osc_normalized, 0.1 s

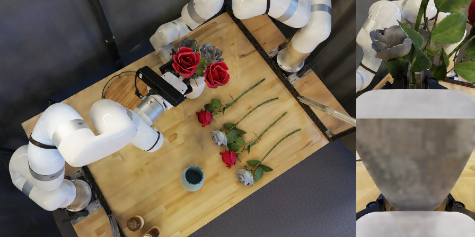R 106 -84 23, -96 -2 -27, -2 100 0, 76. L 107 -56 291, 26 -97 -2, -96 -26 7, 17. Camera -252 230 1258, 23 -15 -96, -55 -84 0

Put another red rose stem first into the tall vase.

[0.000, 0.000, 0.000, 0.000, 0.000, 0.000, -0.49, 0.003, -0.002, -0.012, 0.000, 0.000, 0.000, 1.00]
